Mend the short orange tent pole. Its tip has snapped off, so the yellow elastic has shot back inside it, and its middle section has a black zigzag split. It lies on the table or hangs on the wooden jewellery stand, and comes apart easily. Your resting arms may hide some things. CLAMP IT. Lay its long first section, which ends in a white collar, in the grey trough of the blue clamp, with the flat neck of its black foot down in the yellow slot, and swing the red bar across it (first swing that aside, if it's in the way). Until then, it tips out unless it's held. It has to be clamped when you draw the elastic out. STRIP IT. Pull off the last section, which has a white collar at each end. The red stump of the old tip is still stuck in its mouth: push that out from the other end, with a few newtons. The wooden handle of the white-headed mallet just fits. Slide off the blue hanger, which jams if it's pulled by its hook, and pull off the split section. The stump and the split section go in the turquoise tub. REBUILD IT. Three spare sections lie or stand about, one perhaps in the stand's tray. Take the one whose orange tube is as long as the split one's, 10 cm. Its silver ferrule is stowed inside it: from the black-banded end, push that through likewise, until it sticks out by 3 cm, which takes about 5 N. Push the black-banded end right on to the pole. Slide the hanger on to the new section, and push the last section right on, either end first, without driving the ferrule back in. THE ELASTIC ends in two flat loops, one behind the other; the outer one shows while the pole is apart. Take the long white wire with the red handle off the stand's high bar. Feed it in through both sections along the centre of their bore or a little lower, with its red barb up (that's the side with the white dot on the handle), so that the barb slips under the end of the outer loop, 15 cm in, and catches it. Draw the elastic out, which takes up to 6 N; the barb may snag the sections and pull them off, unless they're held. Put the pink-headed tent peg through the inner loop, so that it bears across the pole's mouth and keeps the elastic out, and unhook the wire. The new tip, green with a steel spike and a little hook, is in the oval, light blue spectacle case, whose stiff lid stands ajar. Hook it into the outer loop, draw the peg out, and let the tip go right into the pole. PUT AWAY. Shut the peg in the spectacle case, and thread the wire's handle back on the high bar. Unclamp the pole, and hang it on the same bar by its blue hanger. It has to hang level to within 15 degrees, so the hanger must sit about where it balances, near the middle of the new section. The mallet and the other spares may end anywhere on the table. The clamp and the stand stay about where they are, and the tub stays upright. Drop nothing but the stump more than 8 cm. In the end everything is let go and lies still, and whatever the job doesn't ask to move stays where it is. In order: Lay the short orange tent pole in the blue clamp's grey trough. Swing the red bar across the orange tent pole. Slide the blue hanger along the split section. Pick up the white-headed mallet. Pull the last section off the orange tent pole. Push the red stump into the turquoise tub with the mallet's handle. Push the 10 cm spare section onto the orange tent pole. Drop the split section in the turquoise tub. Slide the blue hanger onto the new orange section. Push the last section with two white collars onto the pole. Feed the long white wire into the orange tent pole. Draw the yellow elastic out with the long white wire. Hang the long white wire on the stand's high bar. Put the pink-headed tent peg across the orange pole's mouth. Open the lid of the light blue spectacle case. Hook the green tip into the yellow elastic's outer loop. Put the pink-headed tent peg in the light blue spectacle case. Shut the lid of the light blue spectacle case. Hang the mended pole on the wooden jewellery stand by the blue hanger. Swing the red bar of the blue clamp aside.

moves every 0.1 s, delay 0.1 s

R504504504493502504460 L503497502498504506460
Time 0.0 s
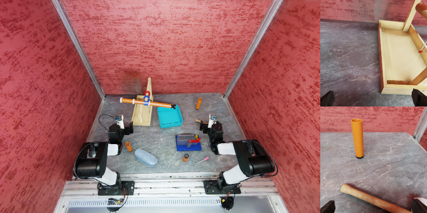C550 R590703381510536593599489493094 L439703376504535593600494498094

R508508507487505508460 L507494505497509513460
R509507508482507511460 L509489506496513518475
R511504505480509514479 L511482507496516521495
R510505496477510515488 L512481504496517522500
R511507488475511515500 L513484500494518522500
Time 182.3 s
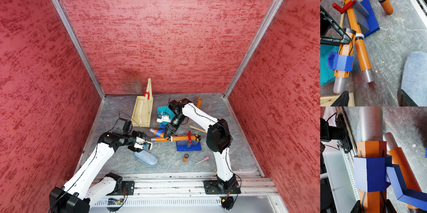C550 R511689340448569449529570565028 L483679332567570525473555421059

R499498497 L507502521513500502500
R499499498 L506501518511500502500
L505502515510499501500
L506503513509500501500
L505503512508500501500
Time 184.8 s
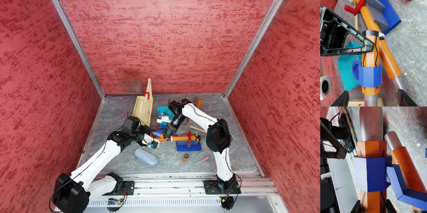C550 R510688340447567448528572564028 L492683342566567534465568435059

L512502512
L512500512
L510498511
L509498510
L509499508
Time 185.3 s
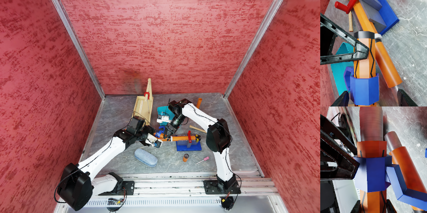C550 R510688340447567448528572564028 L495685344565567534464567435059

L510501508
L510503508
L509504508
L507503506
L504501505
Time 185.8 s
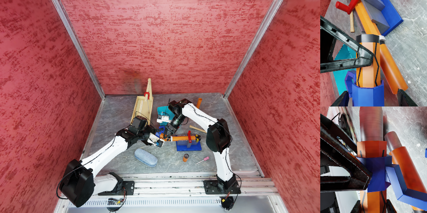C550 R510688340447567448528572564028 L498686345566567535465568436059

L503501504
L502501503
L502502503
L502502502
L502501502499500501460
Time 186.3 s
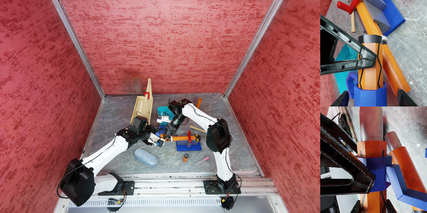C550 R510688340447567448528572564028 L498687346566567535465568436059

L501499502500500501460
L500498500500500501460
L500500499499500501463
L500500499499500501463
L500500499499500500463
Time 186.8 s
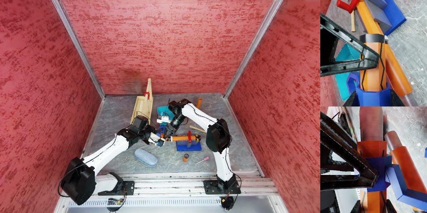C550 R510688339448567448529572564028 L498687347565567535465568436038

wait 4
R502500500499501499490 L498501502501498502490
R505501500498501498490 L496502504502497504490
R505501499498501497490 L495502505502496504490
R504501498498501497490 L494503506502494504490
R504501498497501497490 L493503506502493504490
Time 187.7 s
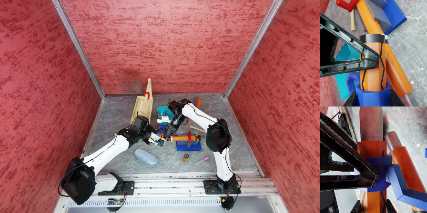C550 R510688340447567448528571564028 L498686347564567536465568436038

R504501498497501497490 L491503507501494503490
R504501498497501497490 L488502508500495501490
R504500497497501497490 L486502509500496499490
R504500497497501497490 L487502508500497499490
R504501497497501497490 L485503509500498500490
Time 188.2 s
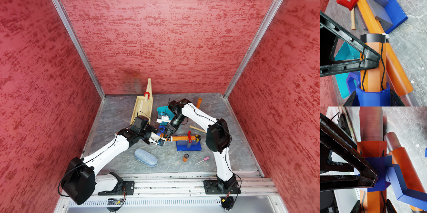C550 R510688340447568448529571564028 L498686347565567536466568435038

R505502497498501498490 L483504510499499500490
R505503497 L482504510499499500490
R505504497 L481505511500499502490
R506504497 L479505513501498504490
R507505497500498497490 L479506513501497505490
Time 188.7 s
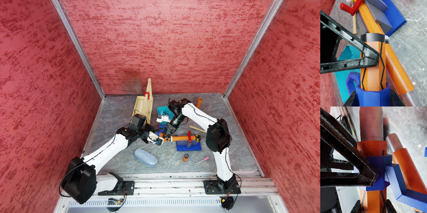C550 R509687340446566448529573562028 L497686348569565532465569437038

R507505496500498497490 L477505513502495507490
R508505496500498497490 L477505513503494508490
R505504497 L482503511503495507490
R504503498 L482503511503494506490
R504503498 L480503513504493506490
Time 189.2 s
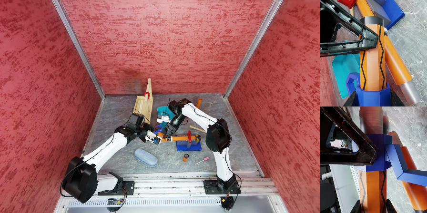C550 R510688340447567447528572563028 L494686349567567532464567436038

R504503499 L478503514504492506490
R504503499 L477503515504493505490
R504502499 L476502516504494504490
R503501499 L477502515504495503490
R502500499 L481501513504495503490
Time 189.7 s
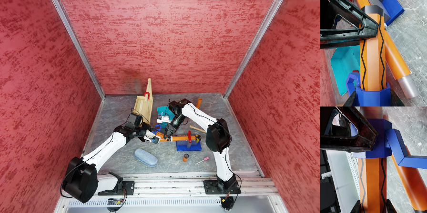C550 R511688339448567447529572563028 L491687350565568534465567434038

R502500500 L486500511504496503490
R498498501 L491499508504498502490
R495498503 L495497506504499501490
R494497503502501503490 L496497506504500500490
R494497504502501503490 L497497505503500500490
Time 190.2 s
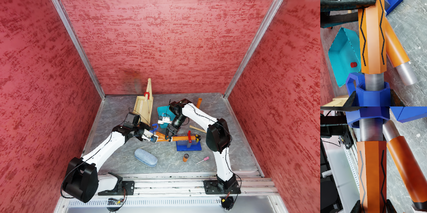C550 R513689338451568446532572561028 L487688352562570537465566434038

R494497503502500503490 L499496504
R495497502501500503490 L501497503
R495497502 L501497502
R496497501 L501497501
R496497501 L502497501
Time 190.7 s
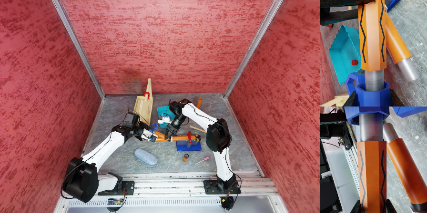C550 R512689339450568447532572562028 L486688353561569538464567435038

R497497501 L502498500
R497497501 L502498500
R498497501 L502498500
R498498500 L502498499
R498498500 L501499499
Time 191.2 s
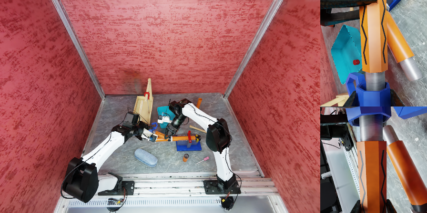C550 R512689339449568447531572562028 L486687354561569539465568436038

L501500498
L501500498
L501501497
L500501498
L499501498
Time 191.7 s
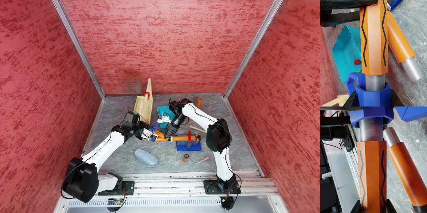C550 R511688340448567447531572562028 L487687354562568539465568436038

L499501498
L500501498
hold
hold
hold
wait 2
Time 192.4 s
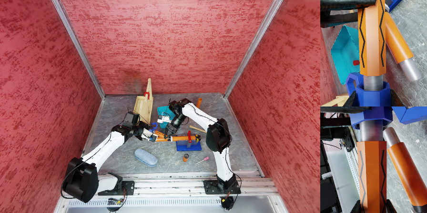C550 R511688340448567447531572562028 L487687353562569538465567435038

R510501495 L490500506
R519502490 L480499512501500501490
R523501497504500498490 L481491518504496500490
R524497509509501496490 L489482523507492500490
R519493528516501495490 L497479520508489498490
R516492538520501493490 L497478520509485498490
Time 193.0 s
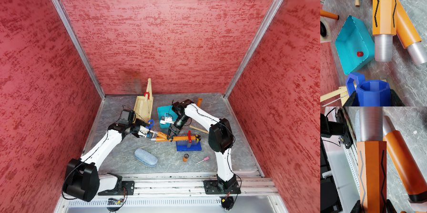C550 R517689340449569449533571563028 L481683358560567544470570435038

R512493536519501493490 L496481517508485498490
R512501537517502491490 L489492510508483501490
R514510540516503489490 L482504504506481503490
R513513539514503489490 L481513500504483504490
R513515543514504488490 L477524495502483505490
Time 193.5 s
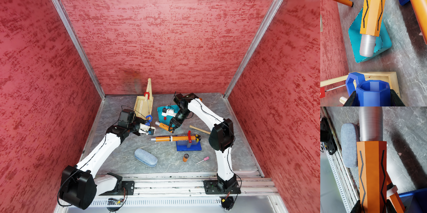C550 R519686355452581467537553576028 L479679359552563558482575436038

R513516545515504488490 L475532492502483506490
R512517545515504488490 L474535489502484507490
R514519547515505487490 L483535488501486504490
R514520550515506487490 L493533490502488500490
R513519548514506488490 L499532491502490498490
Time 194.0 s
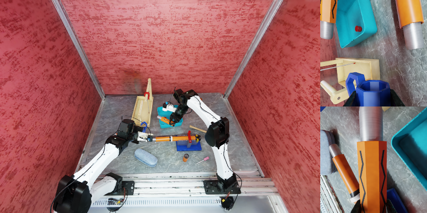C550 R521690369460590482543536583028 L473691352540566563488572432038

R513521547514506488490 L506531489501493494490
R513522546513506488490 L512526489502494491490
R512522544512506488490 L516523488502496490490
R511518537510505490490 L513515493503496491490
R512517531509505491490 L506505501504495494490
